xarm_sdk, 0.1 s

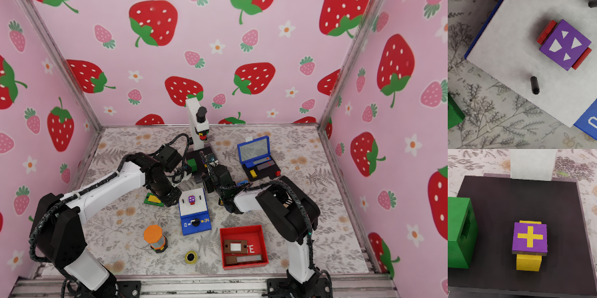R 412 -19 77, 82 34 -45, 40 -91 4, 60. L 274 118 115, 11 -11 -99, -67 -74 0, 42. Camera -141 -67 884, 64 -1 -77, -2 -100 -1
right.set_servo_cartesian([412.0, -19.5, 77.2, 174.8, -63.1, 28.5])
right.set_gripper_position(536)
left.set_servo_cartesian([274.4, 118.0, 115.4, 179.9, -9.0, -42.3])
left.set_gripper_position(375)

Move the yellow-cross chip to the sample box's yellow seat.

right.set_servo_cartesian([421.2, -15.4, 97.6, 178.4, -69.2, 21.7])
right.set_gripper_position(540)
left.set_servo_cartesian([286.9, 133.4, 123.1, 180.0, -10.4, -40.5])
left.set_gripper_position(373)
